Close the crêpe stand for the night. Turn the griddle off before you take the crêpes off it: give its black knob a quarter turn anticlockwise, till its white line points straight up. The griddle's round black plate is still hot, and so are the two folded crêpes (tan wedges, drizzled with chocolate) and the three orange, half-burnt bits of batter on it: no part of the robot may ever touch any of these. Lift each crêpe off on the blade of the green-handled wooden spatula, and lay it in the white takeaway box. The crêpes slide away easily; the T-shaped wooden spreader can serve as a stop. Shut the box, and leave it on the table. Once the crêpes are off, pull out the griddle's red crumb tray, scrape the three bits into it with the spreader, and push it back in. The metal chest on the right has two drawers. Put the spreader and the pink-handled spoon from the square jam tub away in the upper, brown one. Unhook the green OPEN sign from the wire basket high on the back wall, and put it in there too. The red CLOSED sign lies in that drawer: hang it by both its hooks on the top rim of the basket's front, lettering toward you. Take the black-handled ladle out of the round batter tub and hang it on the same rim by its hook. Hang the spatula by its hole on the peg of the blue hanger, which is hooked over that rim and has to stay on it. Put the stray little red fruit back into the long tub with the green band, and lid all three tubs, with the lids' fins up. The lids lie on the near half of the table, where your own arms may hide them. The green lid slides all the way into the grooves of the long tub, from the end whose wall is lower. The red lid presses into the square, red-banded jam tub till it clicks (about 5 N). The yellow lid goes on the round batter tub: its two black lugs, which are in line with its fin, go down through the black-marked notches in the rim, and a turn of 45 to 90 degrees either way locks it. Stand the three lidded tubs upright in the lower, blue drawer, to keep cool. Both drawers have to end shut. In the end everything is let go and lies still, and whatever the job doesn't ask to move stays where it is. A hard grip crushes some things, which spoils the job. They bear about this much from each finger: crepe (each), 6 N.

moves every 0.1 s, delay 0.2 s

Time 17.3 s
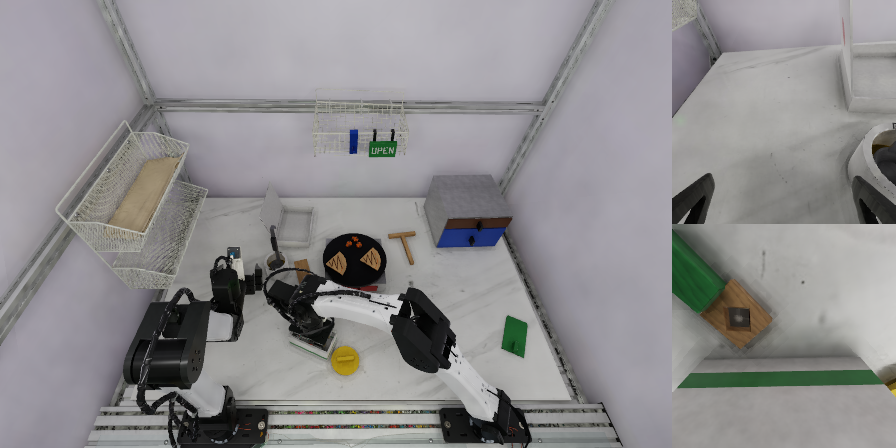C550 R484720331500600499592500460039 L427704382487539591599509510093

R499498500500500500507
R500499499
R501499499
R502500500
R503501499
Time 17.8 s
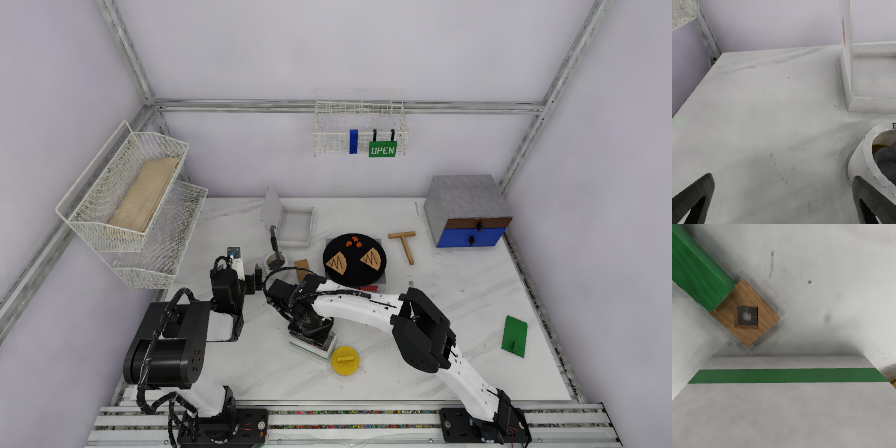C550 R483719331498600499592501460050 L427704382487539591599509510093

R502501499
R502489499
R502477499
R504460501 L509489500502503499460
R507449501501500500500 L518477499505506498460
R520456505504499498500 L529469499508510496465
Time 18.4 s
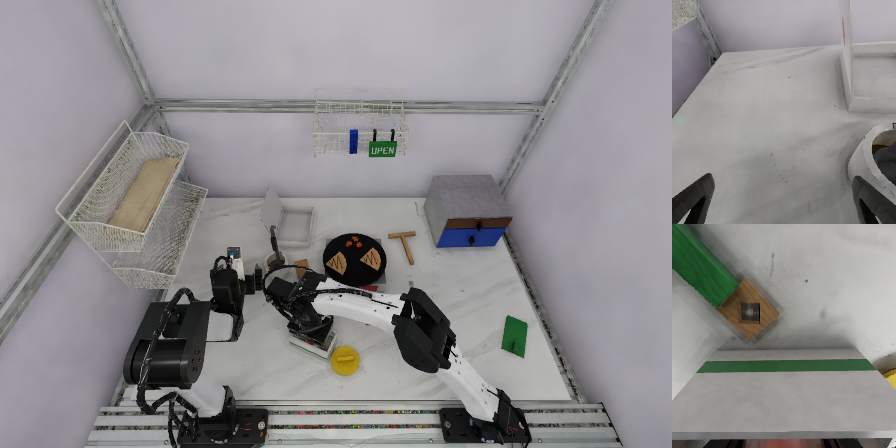C550 R482715332499600499592501460050 L427704382487539591599509510075

R533465510507498497500 L537465499511513494486
R532478512507498497500 L530478498507511495493
R537486518509498496500 L533488496507512494500
R537490522511497496500 L538491496510514493500
R541491524513496496482 L542492496512516493500
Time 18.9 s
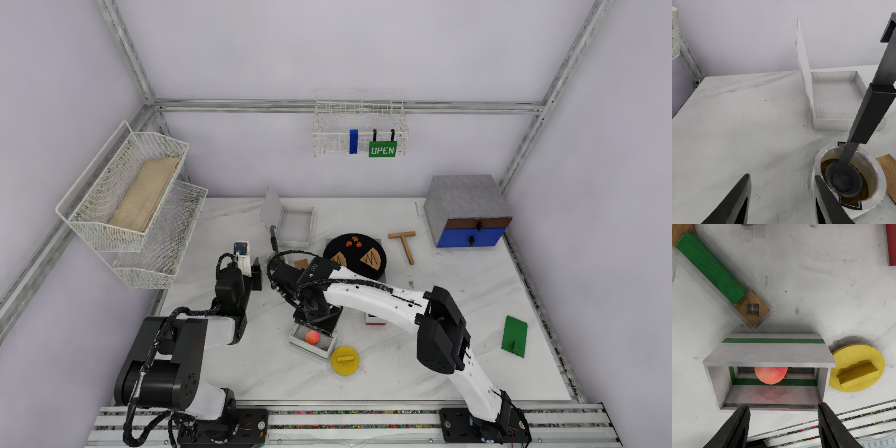C550 R490701334499600504592502462050 L438695382499530595600505499041

R540486528515496498482 L541491498513515493500
R539484530517496499490 L527488499511510494500
R538485531517496499500 L515484500510506495500
R538488530517495498500 L506484501508503496500
R538490531517495498500 L504490500505502497500
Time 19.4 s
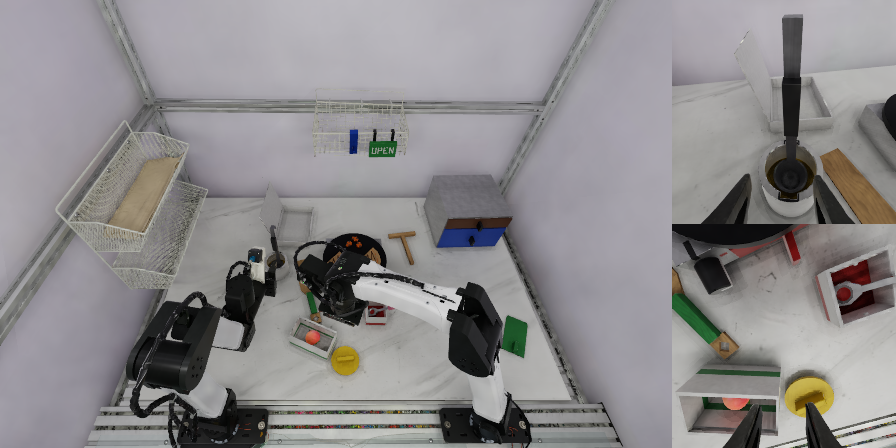C550 R507698340504599516594502466033 L450695381516522596599500484041

R539491531518495498500 L503495499503502498500
R539490532518495498500 L502497499
R538490532518495498500 L502499499
R537491533518495498500
R537493532518495497500
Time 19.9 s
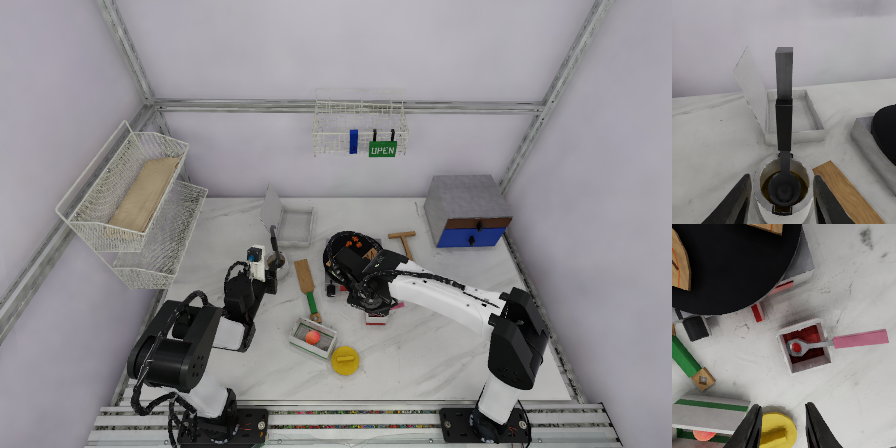C550 R523694348504595531596505471033 L451693381518517597598499482041

R537493532519495497500
R537493533519495497500
R537493534519494498500
R536494535519494498500
R535494534519494498500
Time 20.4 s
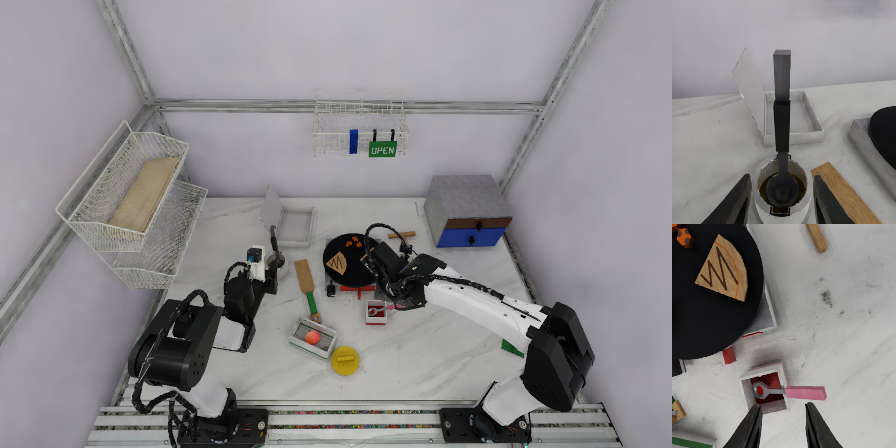C550 R540694356505589545597506477033 L451693381518517597598498482041

R534495534520494497500
R534495535520494498500
R534495535520494498500
R533495536521494498500
R530495535521493499500
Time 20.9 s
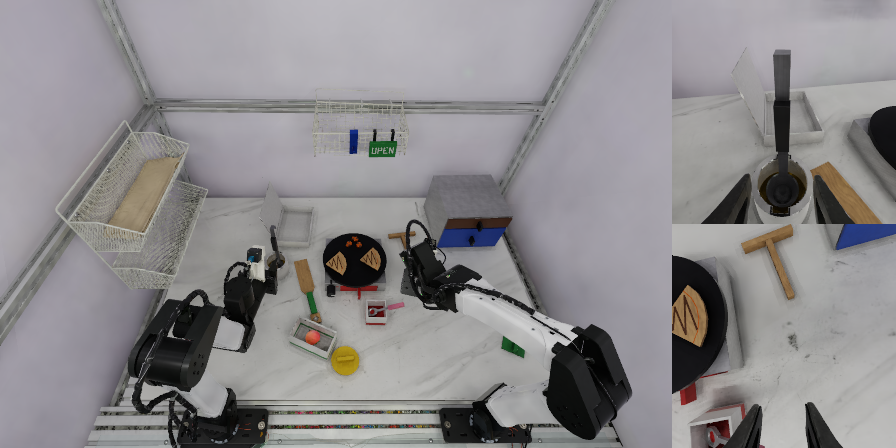C550 R558696365507581558598505482033 L451693381518517597598498482041

R529495535521492500500
R529494535521492500500
R528493536522492500500
R527492536523491499500
R528492536523491499500
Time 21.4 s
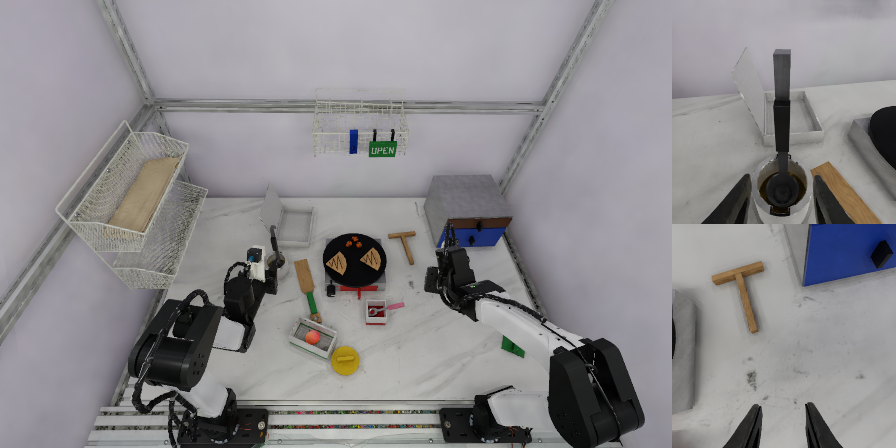C550 R574700373506572569599504486033 L451693381518517597598498482041

R529495536522491499500
R529498535521491498500
R528498533522491498500
R528496533523490498500
R529495532523491497500
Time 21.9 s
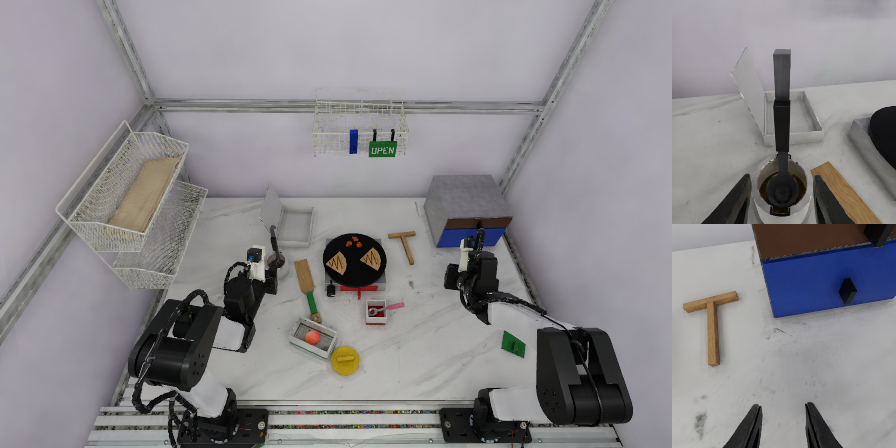C550 R589705382504561579600504491033 L451693381518517597598498482041

R528493532523491497500
R516488525521492497500
R514486522520492497500
R513484521519493496500
R516488519517494497500
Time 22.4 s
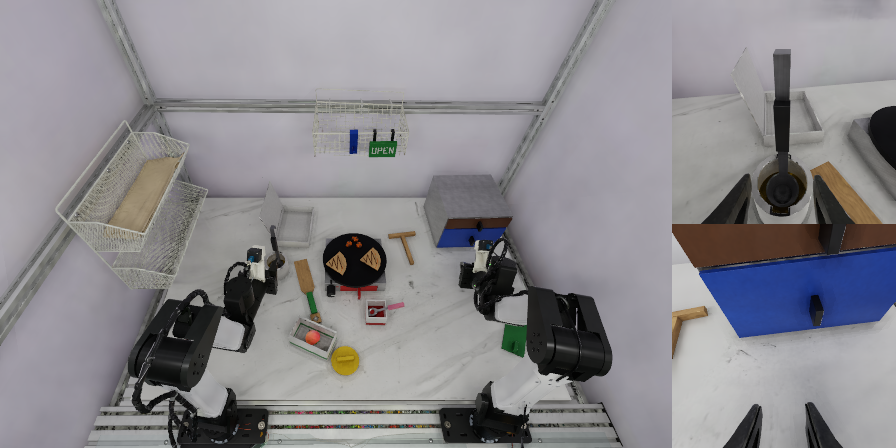C550 R601710389500549587600504497033 L451693381518517597598498482041

R514488517515495497500
R511484517516495497500
R509481517516495497500
R509483515514496497500
R509485514513497497500
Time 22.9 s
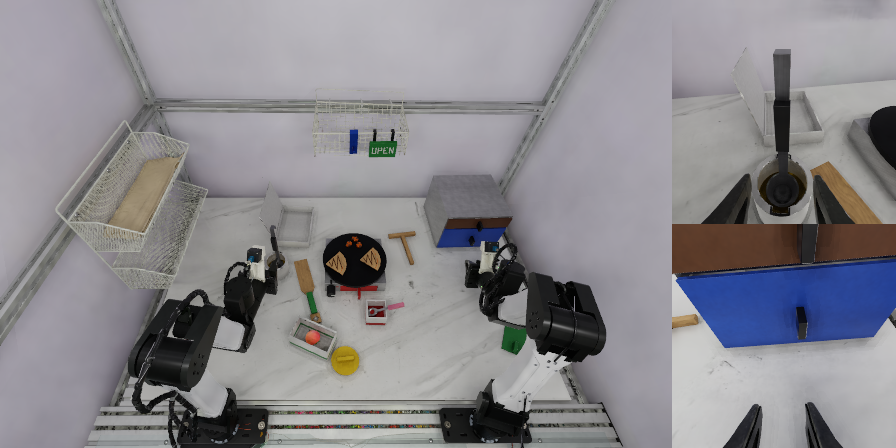C550 R606712393497542591600504501033 L451693381518517597598498482041

R508486513512497497500
R508488512511497497500
R508488511511497497500
R506487509510498497500
R504487508509498498500
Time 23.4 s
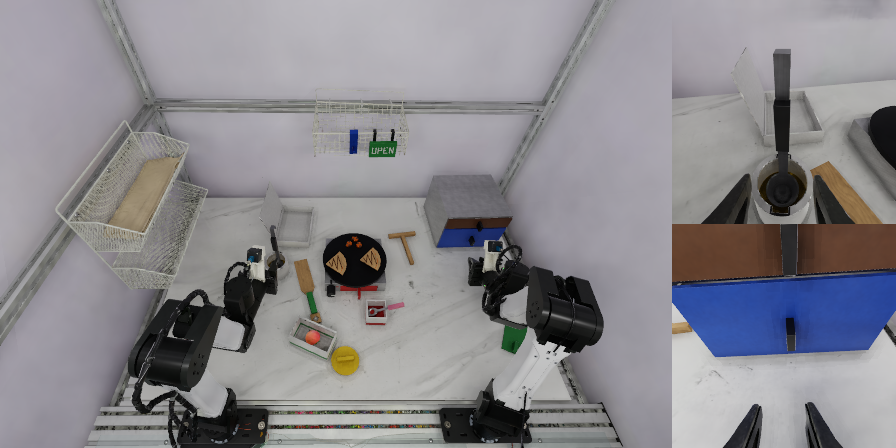C550 R610713395496538592600503503033 L451693381518517597598498482041

R502487506508498498500
R502488506508499498500
R502489506508499498500
R502489505507499498500
R502490505507499498500
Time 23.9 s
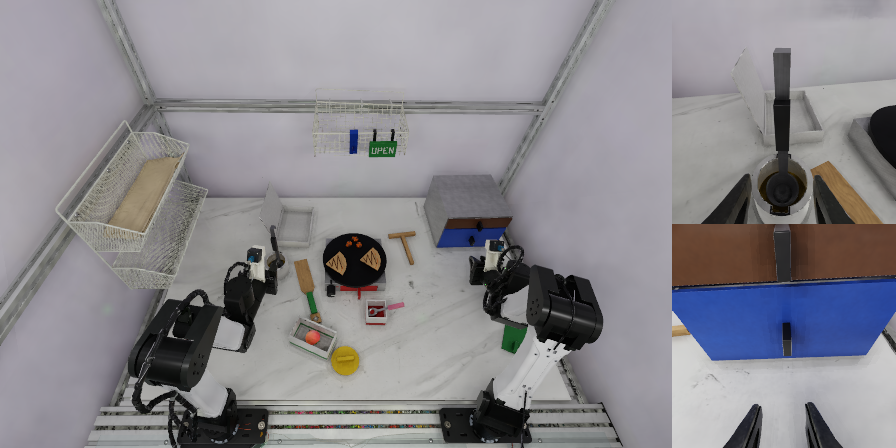C550 R610712396496536593600502504033 L451693381518517597598498482041

R502489504506499498500
R501491504505500499500
R501494502
R500497501
hold
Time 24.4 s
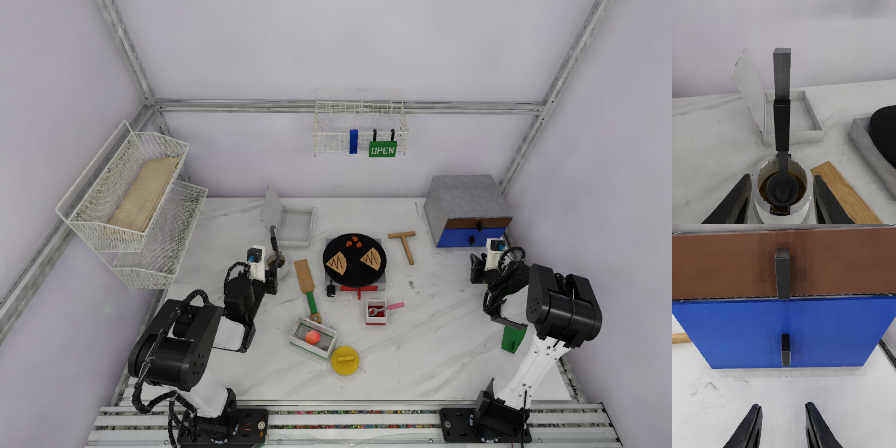C550 R611709397495530595600500505033 L451693381518517597598498482041

hold
R499502499
R500502499
R500502499
R500502499
R500502499
R500502499
R500502499
R500502499
R500504509 L500501507500501500500
R500507518 L501502514501503500500
R501508525 L503501520502503500500
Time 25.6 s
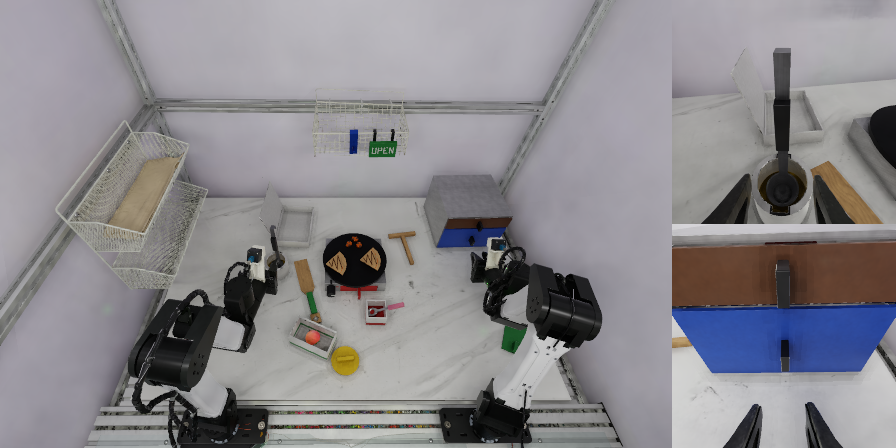C550 R611709398495530595600500505033 L451694381519519597598498481041

R500508524 L504494524504503500500
R498507520 L505487523507503500500
R499506516 L504484520507503500500
R500506513 L503486516507502500500
R500506511499502499500 L503486514506502500500
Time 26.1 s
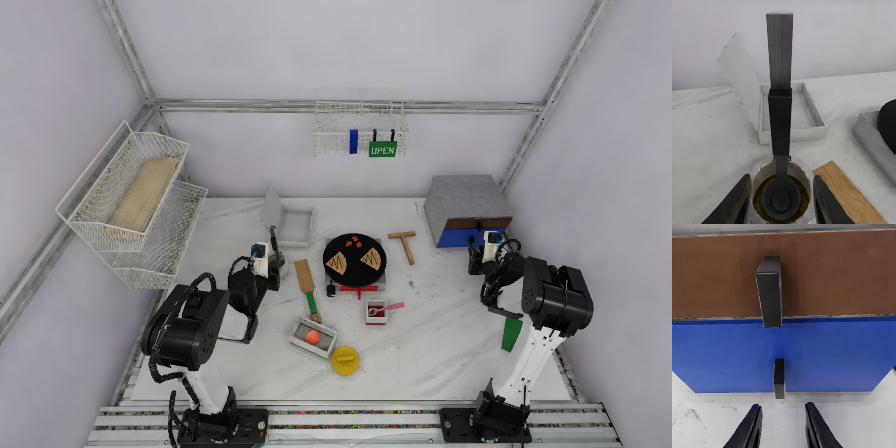C550 R611712407495529595600501505033 L452698388521521596598498479041

R499505510 L503487513506501500500
R499504510 L503487513506501500500
R499504510 L503488513505501500500
R500504509 L503488512505501500500
R499503506 L503487510505501500500
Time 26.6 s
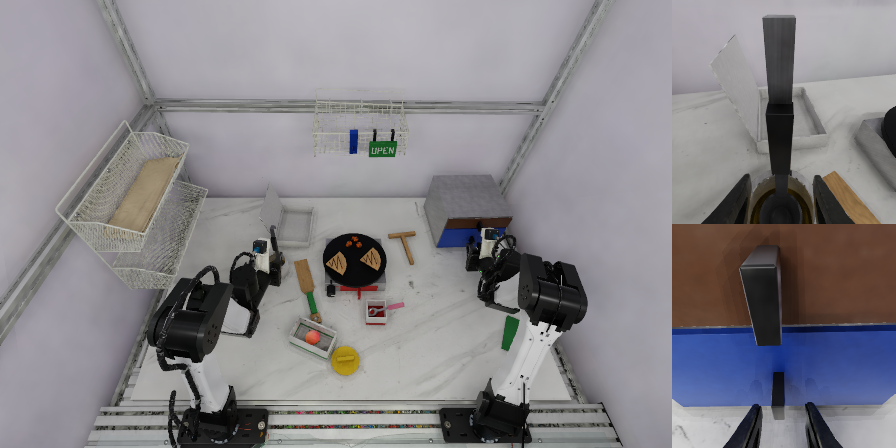C550 R611713410496530595600500504033 L453698391521520596598498479041

R499503504 L502488508505501500500
R499502503 L502489506504501500500
R499501502 L502489506504501500500
R499501502 L502488505505501500500
R499501502 L502489505504501500500
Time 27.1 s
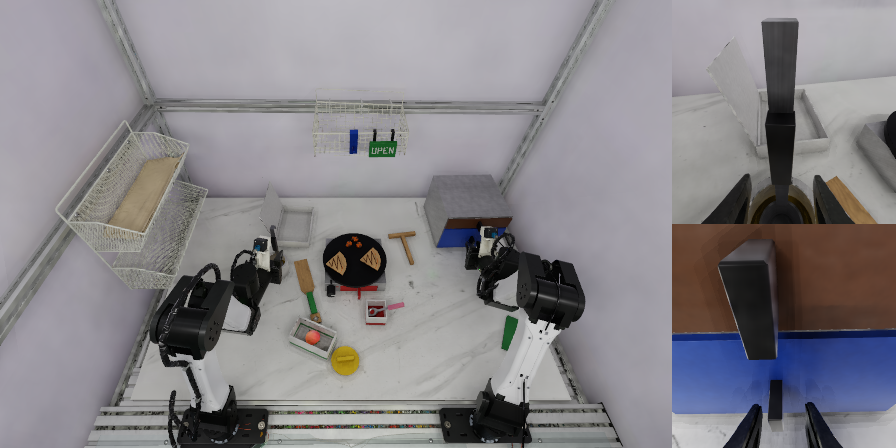C550 R611713411496530595600500504033 L453698392521519596598498479041

R499501502 L502490504504501500500
L501492503503501500500
L501495502
L500497501
L500499500
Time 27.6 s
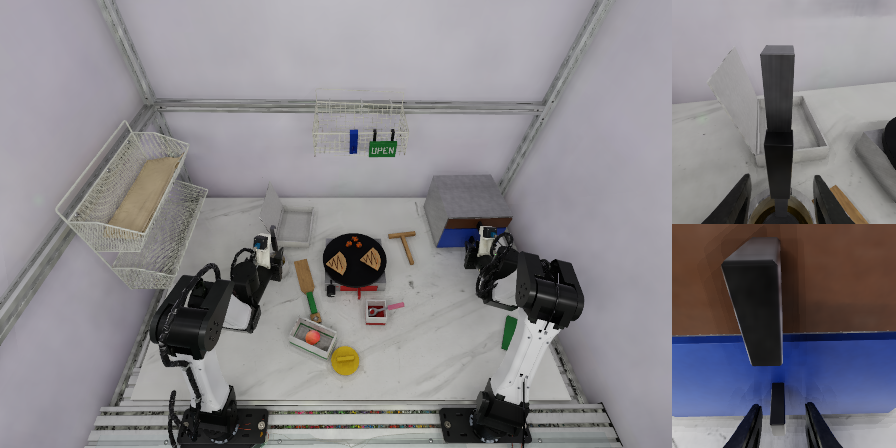C550 R611714412497530595600500503033 L454695393522516596597498478041

hold
hold
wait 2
R500500500501499500473 L499501500500500500466
R500500500500499500473 L499501500500500500466
R500499500501499500488 L500501500500500500483
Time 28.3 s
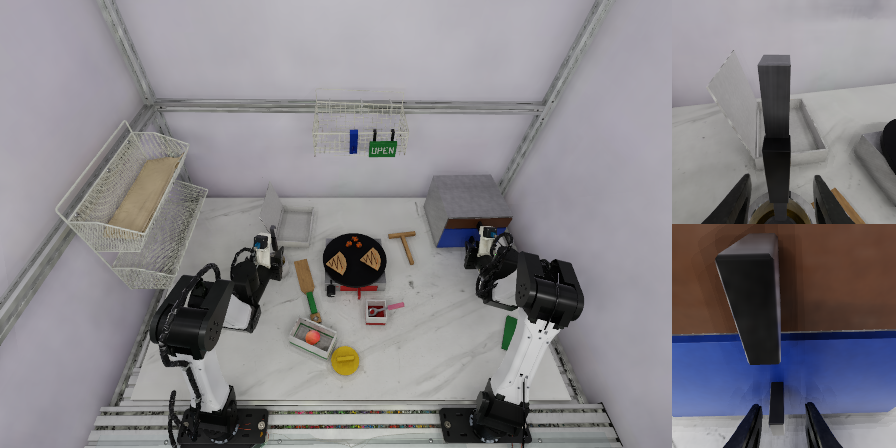C550 R611714412497530595600500503018 L454695393522515596597498478024

R503499500 L500501500500500500494
R503499500 L500501500499500500494
L500501500499500500494
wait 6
R500499490 L500490499
R500499480 L500480499
R501500467 L500468499
R501500458 L500457500
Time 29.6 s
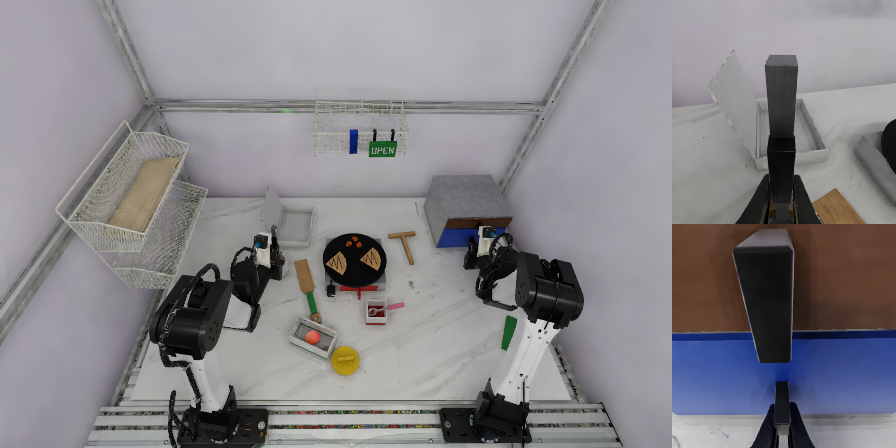C550 R611714411496530595600500505008 L454694393522518596597498478014

R501500456 L506453506503499500490
R501500458 L512455511502498500490
R500500465 L514465512500497499490
R500500466 L518468514499496499490
R500500467 L519468516499494499490
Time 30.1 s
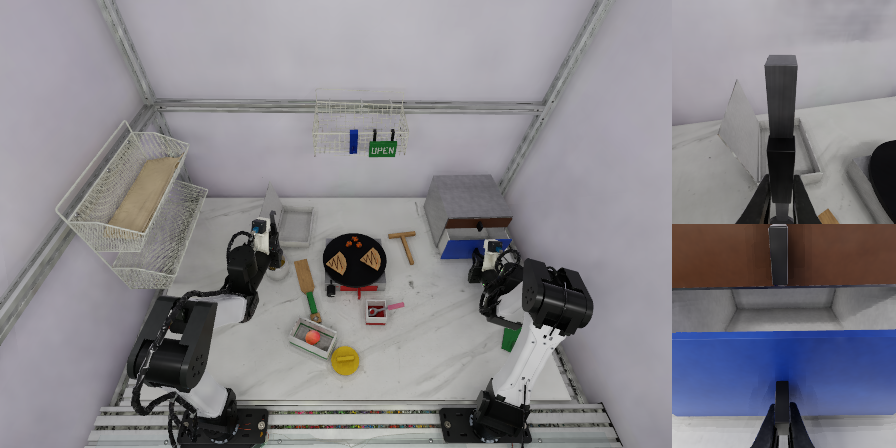C550 R611714398496528596600500505008 L457678396523515596597499477014

R500500465 L521464519500492498490
R500500465497500500500 L522461520501492497490
R500500465 L520465521501491497490
R500500465 L519471522499491498490
R500500474 L511486516498492498490
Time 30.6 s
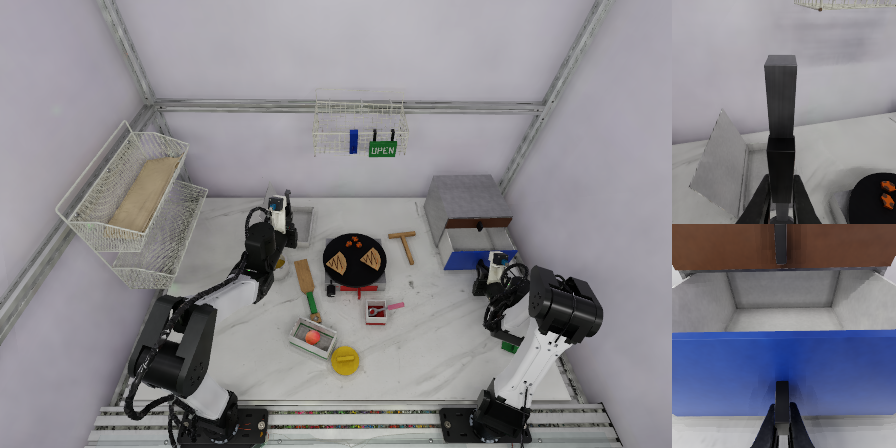C550 R611714387496528596600500505008 L467664403520514597598499480014

R500500474 L512486515498492498490
R500500472 L514482517498492498490
R500500466 L521472521499492498490
R500500474 L515476515501494498490
R499500476 L514478514500494498490
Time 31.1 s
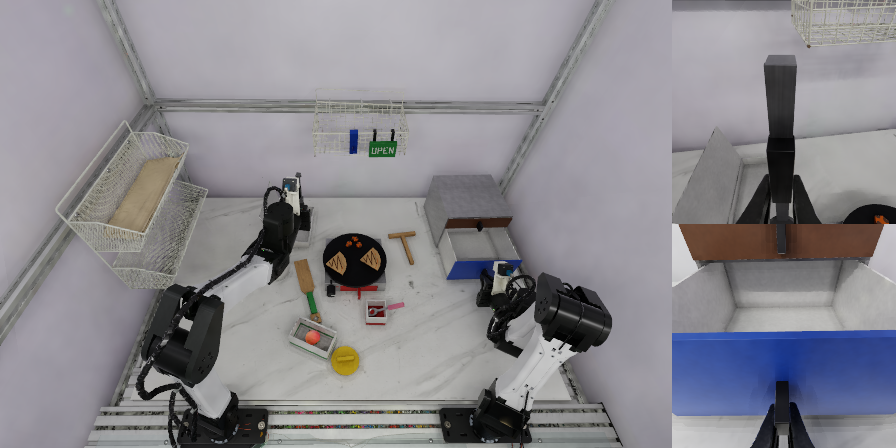C550 R612714378496529596600500505008 L475657411514517598599498486014

R500500477 L514481516499493498490
R500500472 L521475521499492498490
R499500478 L517480513500494498490
R499500485 L516480512500494498490
R499500490 L512483513499493498490
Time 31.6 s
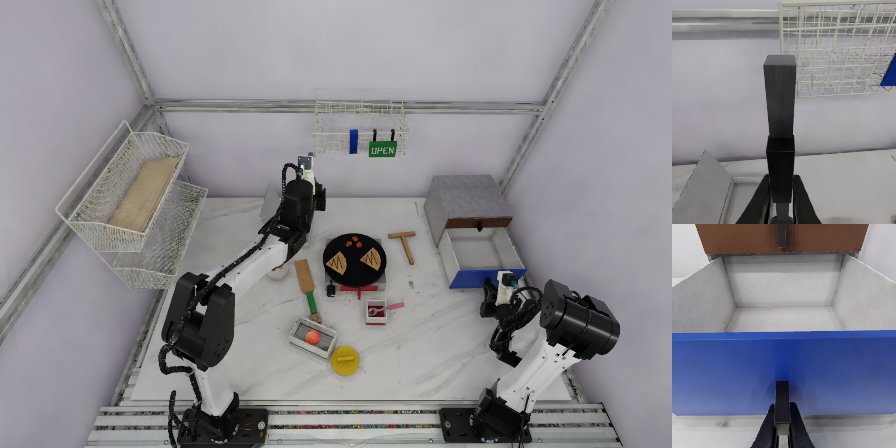C550 R612714371496529596600500505008 L484646418510516598600498491013

R499500491 L514481516499493498490
R499500491 L514483512500494498490
R499500493 L510489507499495498490
R499500497 L507492506499495498490
L506493506500496498490
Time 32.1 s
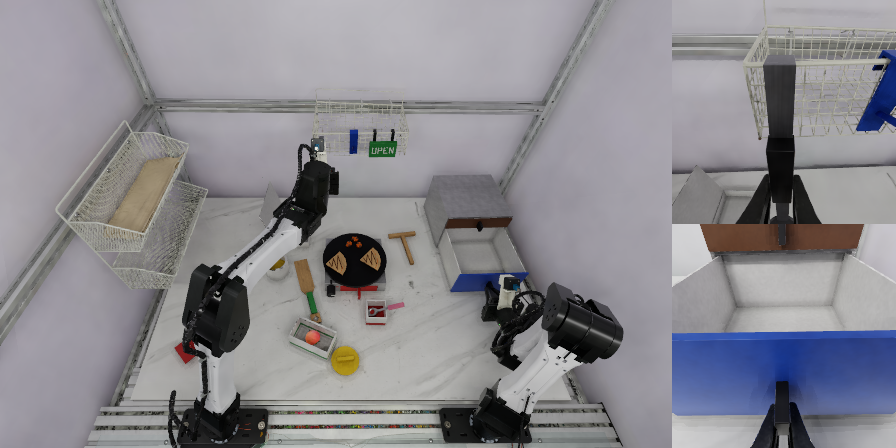C550 R612714369496530595600500505008 L489639423505517598600497495013

L506492506500496498490
L507492504501497498490
L507491504501497498490
L507491503501497498490
L507491504501497498490
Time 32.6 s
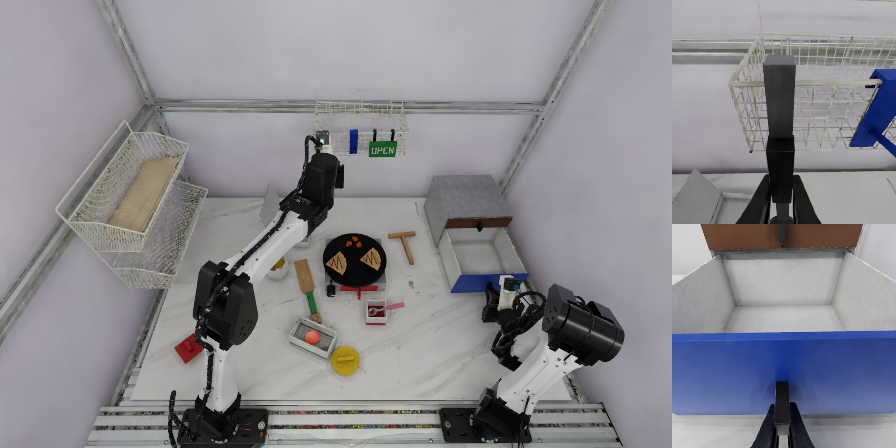C550 R612714369496530595600500504008 L491637425503518598600497497013

L505493503501497498490
L504496502501497498490
L502498501501497498490
L502498500501497498490
L502497500502498498490
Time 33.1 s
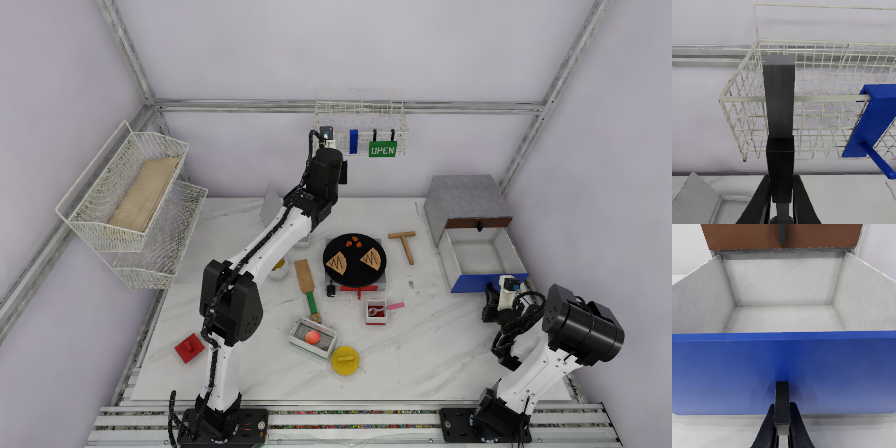C550 R612714369496530595600500504008 L493636427502519598600497499013

L502495500502498497490
L502495500502499498490
L501495501502499498490
L500496501
L500497501
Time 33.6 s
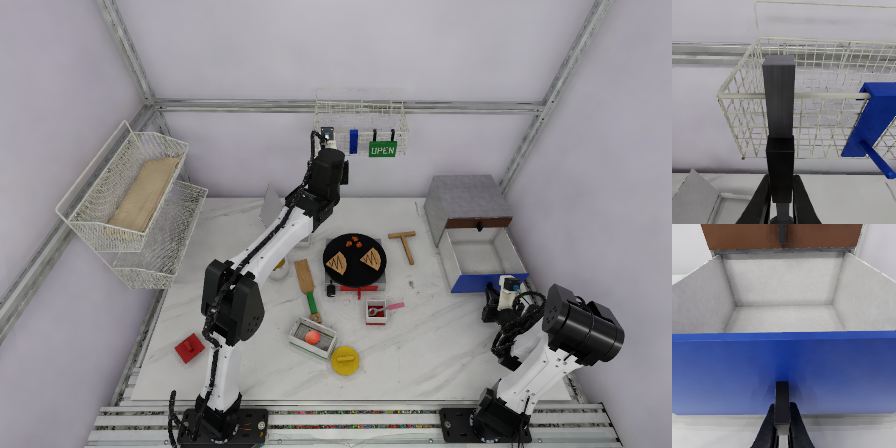C550 R612714369496530595600500504008 L493636426501519598600496500014

L500498500
L500497500
hold
hold
hold
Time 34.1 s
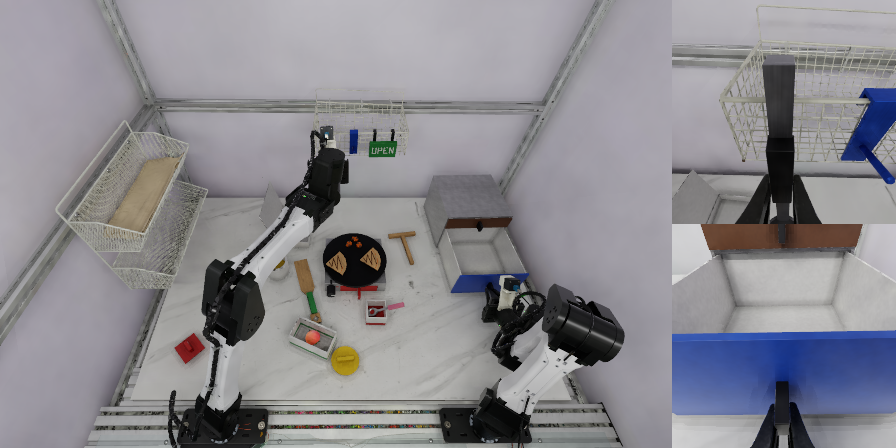C550 R612714369496530595600500504008 L493635427500517598600495500014

hold
hold
R500500500500500500520 L501501508
R500500500500500500520 L500501516501500501490
R500499501500500500514 L500506520
R500498502 L501515519
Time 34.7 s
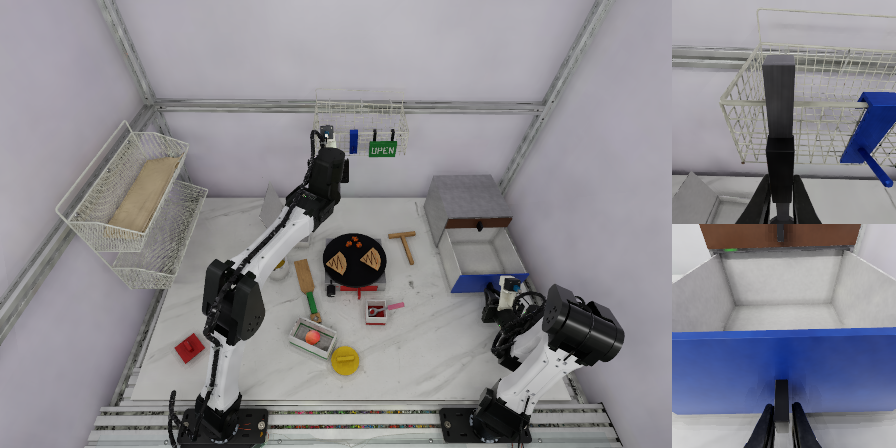C550 R612714368497531595600501503027 L494634429501515599600494500014

R500498502 L499514513
L497507508
R501492494499499499500 L497499504
R501485487497499499500 L497495502
R501482475492501500500 L497496502
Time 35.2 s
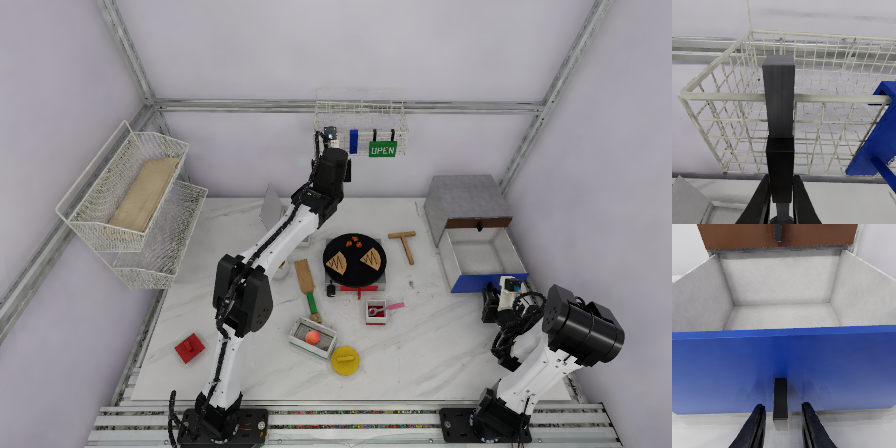C550 R612714368497531595600501503028 L495639432500517599600495501014

R499491465485503503500 L497496502
R496511458477506508500 L497496502
R494529454471509512500 L498496501
R496540451467512514500
R499539450466513514500
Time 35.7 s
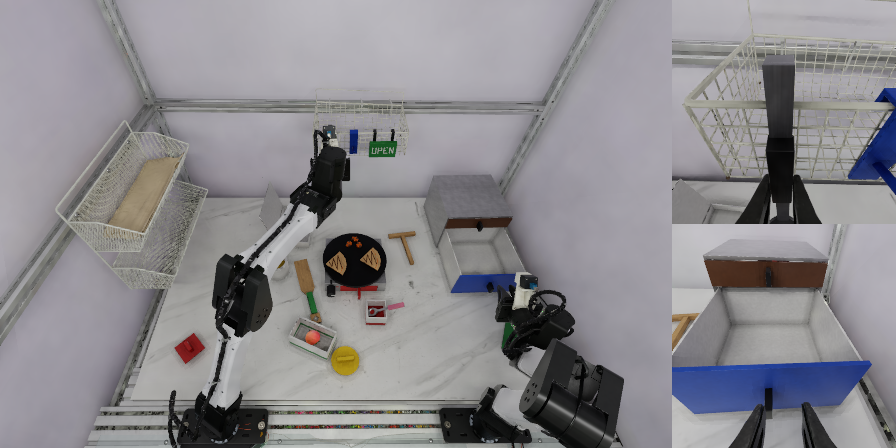C550 R615700357507537593600497494028 L494638433500516599600496500014

R501532451467514513508
R502525452469514512508
R500523451469514511505
R500521451470514511500
R498518462477509508500
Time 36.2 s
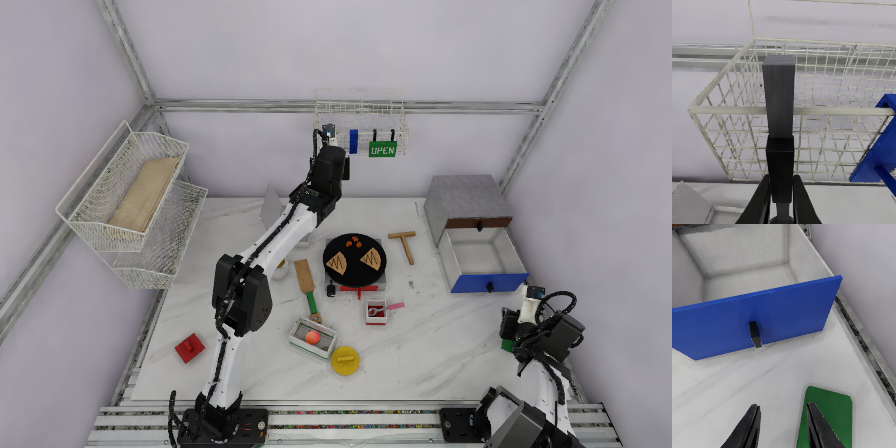C550 R617704343516562577597503477035 L494637433500516599600496500014

R498515465479508507500
R498512468481507506500
R500506471483507505500
R500503478487506504500
R499504480489505503500
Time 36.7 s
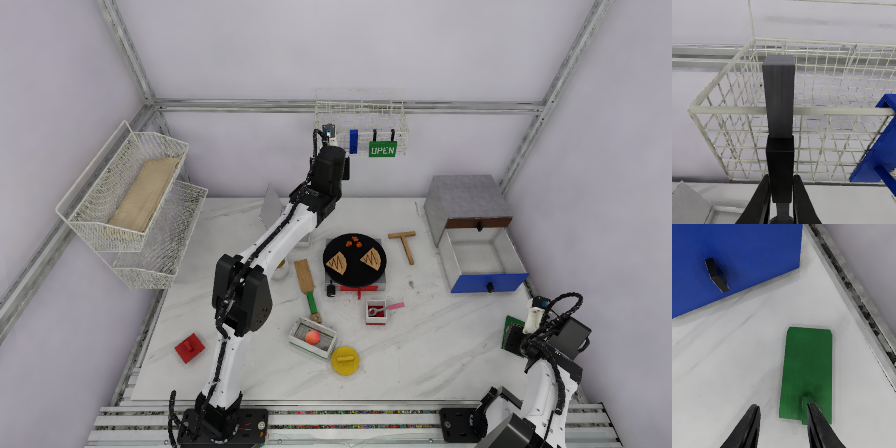C550 R618708332520579558593503464035 L494637433500516599600496500014

R499504482490504503500
R500502483491504503500
R501500485492503503500
R500500486492503503500
R499500487492503503500
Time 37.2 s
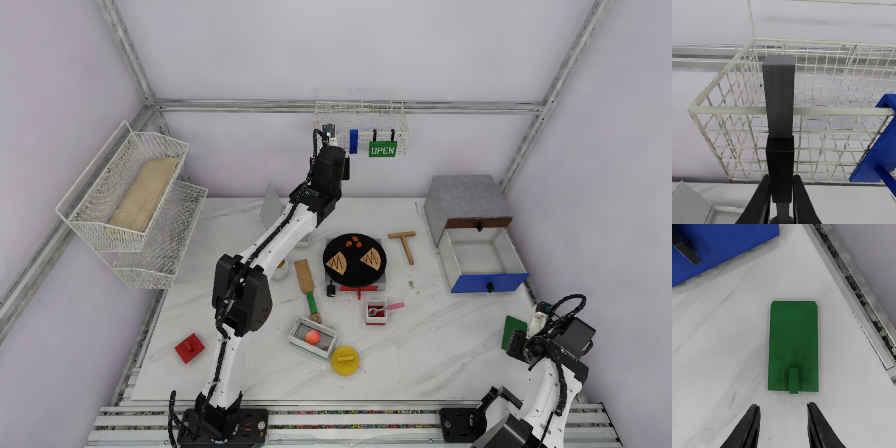C550 R618709326521585549591501458035 L494637433500516599600496500014

R499501488492502503500
R499501491494501502500
R499501493495501502500
R499501495496500502500
R498501496497500502500
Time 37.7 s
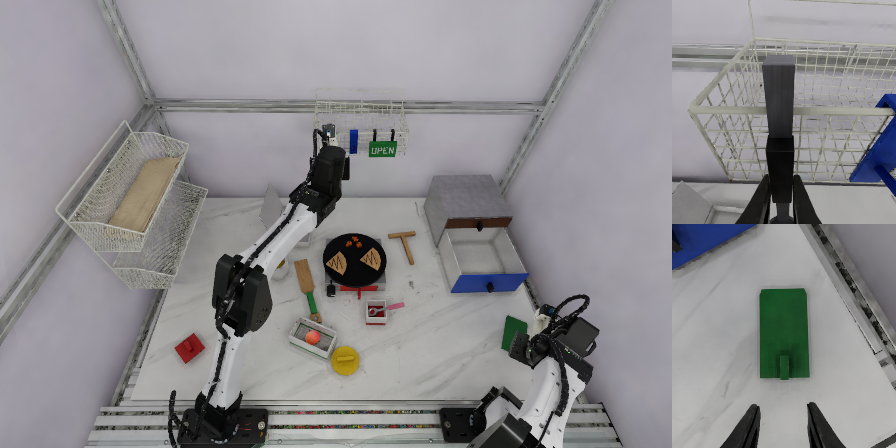C550 R619709323522587544589500455035 L494637433500516599600496500014

R499500497498500502500
R499500497498500502500
R499500498
hold
hold
